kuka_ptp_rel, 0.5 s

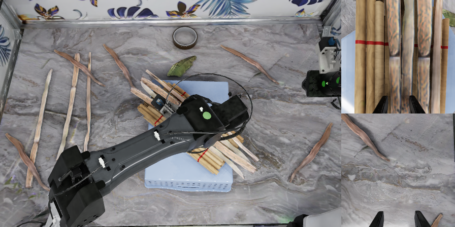R joints -13 94 77 -45 -6 -12, 400 -383 154, 47 0 -88, 0 -100 0, 37. L joints -59 120 109 -71 -29 -110, 291 -27 140, 46 15 -87, 73 -62 28, 26. Camera 11 12 838, 41 0 -91, -1 -100 -1

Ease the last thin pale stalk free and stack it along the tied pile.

R: GRIP(36.7)
L: PTP_REL {A1 2.07, A2 -2.48, A3 2.58, A4 -3.76, A5 0.37, A6 3.64}
L: GRIP(26.9)
